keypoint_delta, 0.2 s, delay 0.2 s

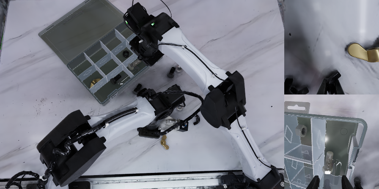R 0 817 425, -16 97 19, 70 25 -67, 34. L 24 884 191, 0 100 -1, -13 -1 -99, 14. Camera 901, 0 94 33, 100 0 0

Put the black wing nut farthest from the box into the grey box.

R640487528494515448554498485 L464423552510501516499500489
